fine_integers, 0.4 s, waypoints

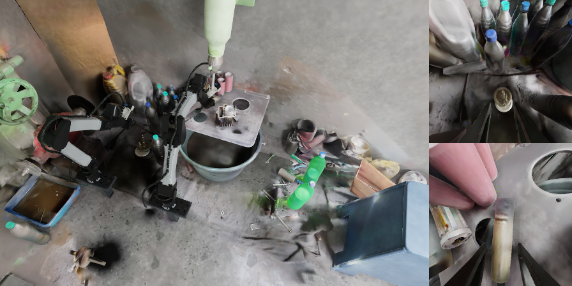R 579 -230 379, 61 -21 -76, -53 -82 -21, 49. L 361 183 288, 72 -8 -69, -15 -99 -4, 36. Camera -377 -610 1354, 56 21 -80, 34 -94 -1
57946,-23037,37887,27954,-9399,10814,4923,36077,18283,28768,28562,-2425,12244,3631

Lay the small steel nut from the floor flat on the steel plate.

56029,-22949,42341,27854,-9094,10740,5014,36081,18284,28775,28553,-2407,12263,3728
